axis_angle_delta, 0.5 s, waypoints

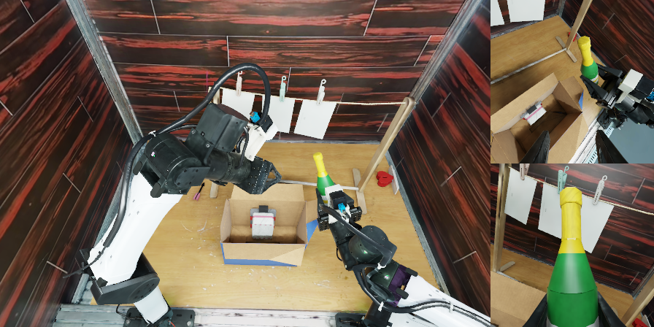R 269 -148 326, 98 20 4, 18 -95 27, 43. L 233 12 441, 35 -68 -65, -66 -67 34, 46. Camera -101 53 893, 63 2 -78, 3 -100 0

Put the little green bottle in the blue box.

right position: -3.0 5.4 4.0; rotation: 0.63 -0.74 0.24 18.8; gripper: 3.2
left position: 0.0 0.0 0.3; rotation: -0.65 -0.76 -0.07 0.5; gripper: 4.7
